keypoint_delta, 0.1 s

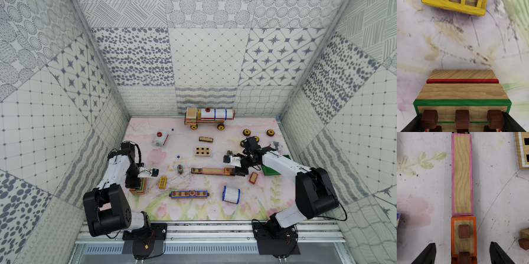R 188 816 400, -52 85 11, 8 -8 99, 55. L -308 811 331, -1 100 0, 8 0 -100, 77. Camera 894, 0 78 63, 100 0 0

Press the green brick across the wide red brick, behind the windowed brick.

R500500500500500504499500495 L498511501494500537500502456
